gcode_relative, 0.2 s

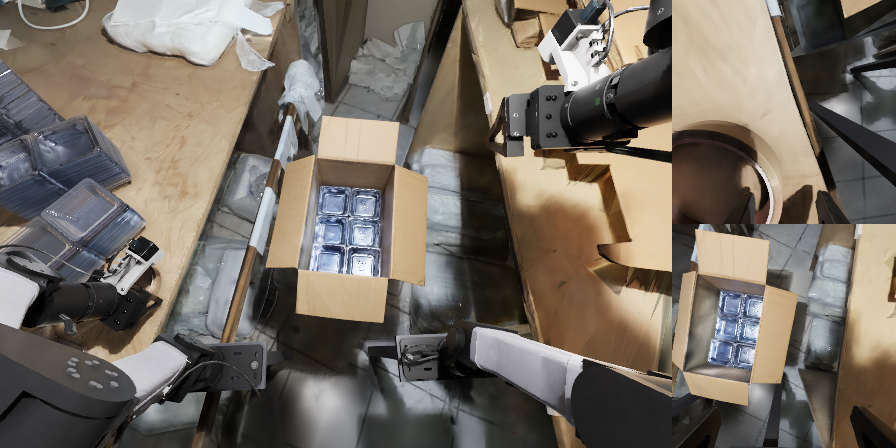R 275 -270 299, 44 2 -90, 3 -100 -1, 92. L 129 358 25, 21 -15 -97, -50 -87 3, 42. Camera 22 6 602, 40 -4 -92, -4 -100 2

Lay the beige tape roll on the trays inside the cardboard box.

T2 G91 G1 X0.0 Y0.0 Z0.0 A0.0 B0.0 C0.0 S41.3
